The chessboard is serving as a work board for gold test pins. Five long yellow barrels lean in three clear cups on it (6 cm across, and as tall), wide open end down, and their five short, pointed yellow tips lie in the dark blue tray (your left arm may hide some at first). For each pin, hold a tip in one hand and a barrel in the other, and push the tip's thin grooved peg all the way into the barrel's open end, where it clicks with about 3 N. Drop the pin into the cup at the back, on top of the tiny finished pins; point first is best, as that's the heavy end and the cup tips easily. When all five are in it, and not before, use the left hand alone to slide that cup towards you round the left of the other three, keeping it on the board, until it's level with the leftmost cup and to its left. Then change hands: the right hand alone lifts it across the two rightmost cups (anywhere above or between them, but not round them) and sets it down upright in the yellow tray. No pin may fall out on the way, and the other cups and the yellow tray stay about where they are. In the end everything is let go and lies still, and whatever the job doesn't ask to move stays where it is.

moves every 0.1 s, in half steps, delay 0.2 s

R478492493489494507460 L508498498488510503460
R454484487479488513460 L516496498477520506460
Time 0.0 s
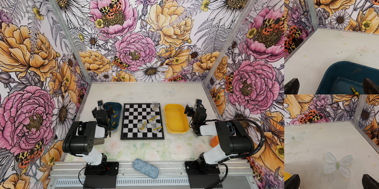C550 R599694385522532592597495478092 L426692382472525593596504528092

R432472481470482520460 L522488499469528507460
R416462483465478525472 L525478502467534510479
R411478474455476525482 L529488501462538511488
R411498464446476525495 L530502495456538513500
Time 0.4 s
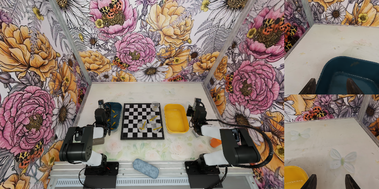C550 R592688384514540591599499485029 L428690382481535592598508517035

R411504456444476526500 L533508490453540511500
R410500452444476526500 L532504488455540511500
R412490451447476527500 L531500484457540510500
R410482452449476529500 L531498484458540512500
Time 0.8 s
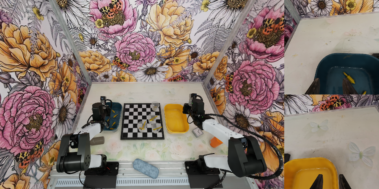C550 R578686382498560580600508496025 L432690382495553585599514497034

R410482450447476529500 L533498482460540512500
R407490448445476528500 L533502482458538512500
R407496446443476526500 L530514480455538511500
R408494444444476526500 L530522478453538511500
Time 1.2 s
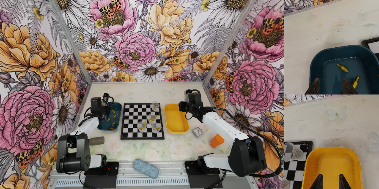C550 R565680378481573566598521505025 L435688382506567574596517477034

R408500442444476526500 L527522477453540511500
R406504442445476528500 L527520475455540511500
R408518444447476527500 L527520475457540508500
R417524448450476524500 L529522475461536507500
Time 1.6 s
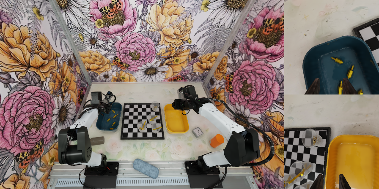C550 R552679374466582546594534509025 L438690382513581557590515458034

R433520454460480520500 L525518475466530506500
R444514462465484519500 L521514476470526505500
R451508467471486517500 L516510480474524504500
R454506472475488516500 L514506482478520503500
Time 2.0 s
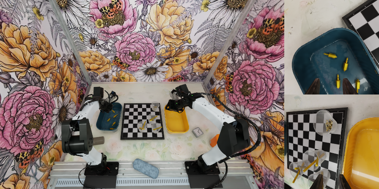C550 R542684370455586526589544510025 L441693380517590541582510444034

R459504473477488514500 L515506484482518502500
R463502474480490513500 L515504484484516502500
R468500477482490512500 L513504487486514501500
R474498477484492510500 L512502489488512501500
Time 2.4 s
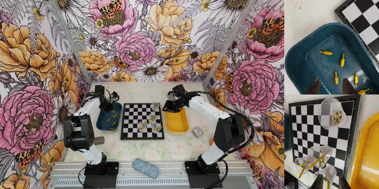C550 R537686369450585517587549510025 L441694379517593533578507437034

R479496480485492508500 L512506489482516502500
R483492481489494507500 L514508490476522504500
R486492483491494506500 L514510490474524504500
R486492483491494504500 L512508483478518503500
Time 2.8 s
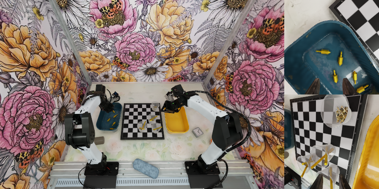C550 R535687368448584514585551509025 L442695380518595526574505433034

R488492482491496504500 L509504477484512502500
R488494486493496504500 L505500478488508501500
R495498489495498503500 L504498485492504500500
R498500492 L505496488492504500500
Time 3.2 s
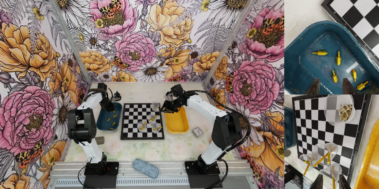C550 R534686367446584511584553510025 L443697379519596519569501428034

L504496491494504499500
L504498493494504499500
L504502493
L503504495
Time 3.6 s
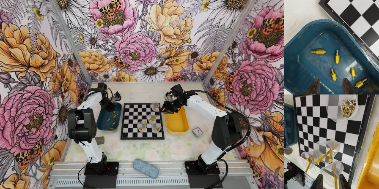C550 R534686366445583509584554509025 L443696378519597517568500427034

hold
hold
hold
hold
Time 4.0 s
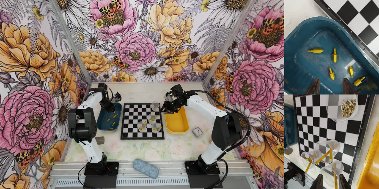C550 R534686366445583509584554509025 L444696377519597515568498426034

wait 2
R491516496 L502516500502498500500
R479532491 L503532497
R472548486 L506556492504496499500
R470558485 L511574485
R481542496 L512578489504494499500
